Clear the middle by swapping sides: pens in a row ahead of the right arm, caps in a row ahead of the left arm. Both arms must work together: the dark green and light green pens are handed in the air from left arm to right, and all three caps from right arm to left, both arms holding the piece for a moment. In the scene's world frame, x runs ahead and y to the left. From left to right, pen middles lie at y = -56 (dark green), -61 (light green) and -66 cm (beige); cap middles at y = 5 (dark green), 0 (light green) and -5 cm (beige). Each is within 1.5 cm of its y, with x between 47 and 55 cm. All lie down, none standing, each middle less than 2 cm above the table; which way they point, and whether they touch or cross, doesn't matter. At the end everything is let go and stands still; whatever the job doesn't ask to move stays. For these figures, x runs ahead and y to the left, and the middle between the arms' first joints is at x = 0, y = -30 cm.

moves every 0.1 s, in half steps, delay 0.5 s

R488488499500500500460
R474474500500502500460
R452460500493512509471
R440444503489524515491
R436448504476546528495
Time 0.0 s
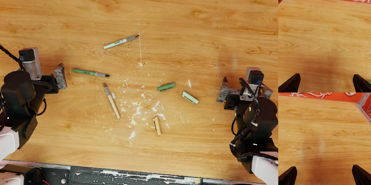C579 R578674295514549586599490489093 L428674306501559581600494503093

R441470491461562538500
R448498477448576543500
R453522464440582544500
R452536454433584542500
R451532448433584542500
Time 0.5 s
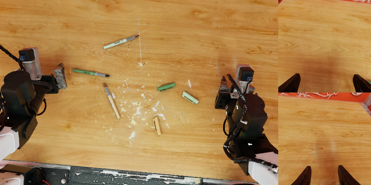C579 R568668296512553584599493490045 L428674306501559581600494503093

R447522446435584542500
R441518443436582544500
R432518440436580544500
R426520438434578544500
R428532438437570540500
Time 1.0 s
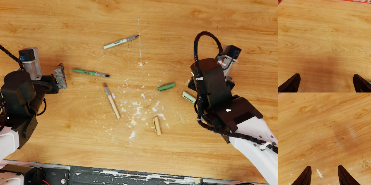C579 R550664299519578560588513455045 L428674306501559581600494503093

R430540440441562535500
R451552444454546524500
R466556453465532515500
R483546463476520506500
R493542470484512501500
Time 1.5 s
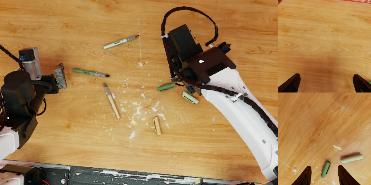C579 R534666298511596524555514417045 L428674306501559581600494503093

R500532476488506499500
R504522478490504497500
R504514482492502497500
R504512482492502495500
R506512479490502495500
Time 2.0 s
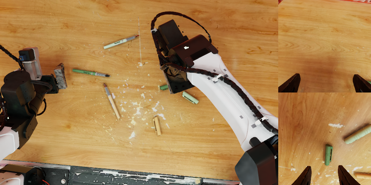C579 R526675294499600503532503405045 L428674306501559581600494503093

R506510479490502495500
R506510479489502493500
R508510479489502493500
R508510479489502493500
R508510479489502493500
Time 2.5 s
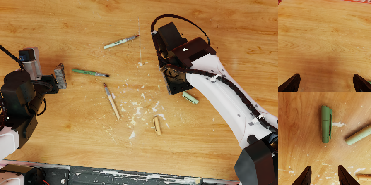C579 R525676293498600503532504405045 L428674306501559581600494503093

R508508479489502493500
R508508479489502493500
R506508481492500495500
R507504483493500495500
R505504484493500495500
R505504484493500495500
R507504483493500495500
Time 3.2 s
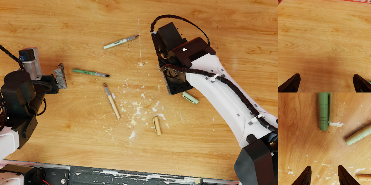C579 R525677293498600502531502405045 L428674306501559581600494503093

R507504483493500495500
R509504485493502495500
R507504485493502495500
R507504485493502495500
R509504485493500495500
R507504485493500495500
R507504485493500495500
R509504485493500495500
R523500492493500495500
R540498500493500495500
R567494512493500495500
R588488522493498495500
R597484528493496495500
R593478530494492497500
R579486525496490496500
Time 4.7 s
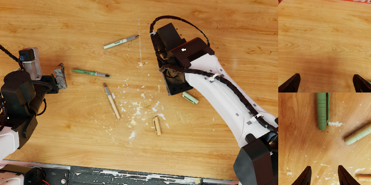C579 R525677293498600501531502405045 L428674306501559581600494503093

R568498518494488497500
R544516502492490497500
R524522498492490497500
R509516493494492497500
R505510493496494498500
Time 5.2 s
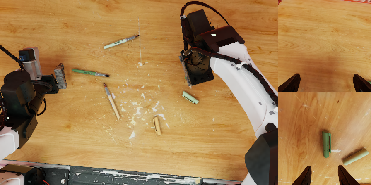C579 R541675300499600502527502404045 L428674306501559581600494503093

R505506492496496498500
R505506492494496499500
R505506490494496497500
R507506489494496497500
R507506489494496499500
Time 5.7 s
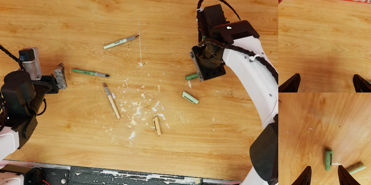C579 R548677303499600501530501405045 L428674306501559581600494503093

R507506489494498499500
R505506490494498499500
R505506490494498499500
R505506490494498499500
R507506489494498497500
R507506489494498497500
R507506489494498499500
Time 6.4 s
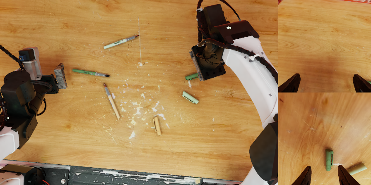C579 R548677303499600501531501405045 L428674306501559581600494503093

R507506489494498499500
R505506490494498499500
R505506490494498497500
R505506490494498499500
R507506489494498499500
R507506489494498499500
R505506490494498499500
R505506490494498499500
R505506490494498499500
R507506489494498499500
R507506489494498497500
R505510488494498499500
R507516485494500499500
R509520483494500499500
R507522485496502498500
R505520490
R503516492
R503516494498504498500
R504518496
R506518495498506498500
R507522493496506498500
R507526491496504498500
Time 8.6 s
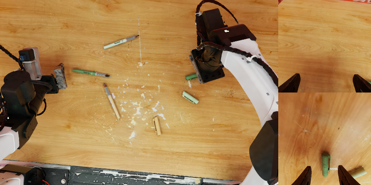C579 R548680301499600499531499405045 L428674306501559581600494503093

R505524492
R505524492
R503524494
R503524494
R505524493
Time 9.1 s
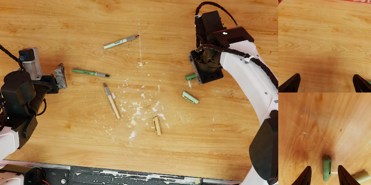C579 R548683302499600500530500405045 L428674306501559581600494503093

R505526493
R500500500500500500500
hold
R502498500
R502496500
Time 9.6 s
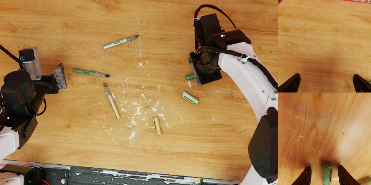C579 R548686302499600500530500405045 L428674306501559581600494503093

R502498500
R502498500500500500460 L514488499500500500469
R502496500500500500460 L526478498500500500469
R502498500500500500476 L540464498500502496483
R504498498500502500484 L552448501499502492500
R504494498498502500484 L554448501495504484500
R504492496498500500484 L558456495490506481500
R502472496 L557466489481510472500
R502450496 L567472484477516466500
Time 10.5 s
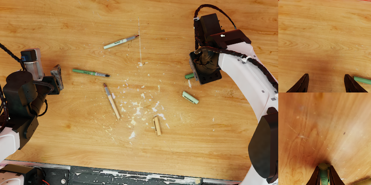C579 R548686302499600500530501405016 L431673305502560580600494502062

R500426498500498502490 L573472483474522454500
R496410498505496506490 L581472481471528448500
R488404495516488517490 L584474478467532441500
R478396496524478526490 L587474480464536437500
R462398499540466541490 L586476478462538433500
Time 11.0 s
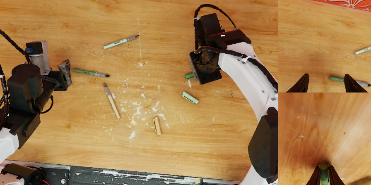C579 R548685302499600500530501405016 L440665307512562578599484498062

R448412507549458550490 L588474476462540431500
R433430514555452557490 L590468474464540431500
R420436527564448561490 L592460474464540429500
R411434536570444564490 L590456474466540429500
R407426538574444568490 L588450478468540429500
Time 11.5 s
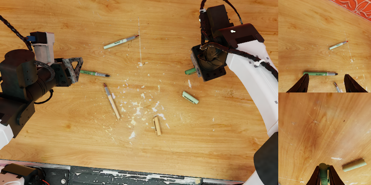C579 R545673303490599507535510407016 L453659306542564564588453489062

R404416545578444569490 L585444482474536432500
R403408543581444571490 L585438484478534436500
R403402539583444571490 L585436484483530443500
R405400535585444571490 L587440484486530451500
R408406528578448565490 L587446486488526459500
